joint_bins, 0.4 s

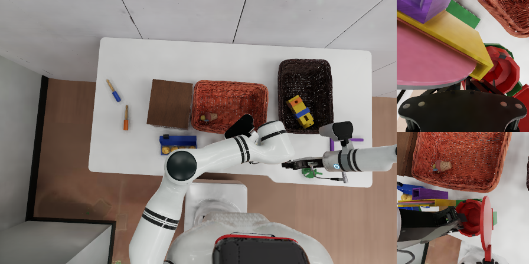R joints 85 44 -27 98 1 41 -35, 243 -179 206, -12 50 -86, 20 -84 -51, 16. L joints -96 -111 -43 -51 -91 78 64, 269 -85 148, -12 -12 -99, 70 -71 0, 6. Camera 275 115 955, 8 1 -100, 5 -100 -1

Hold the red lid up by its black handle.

128 128 128 128 128 128 128 0 131 131 131 108 135 120 63 0
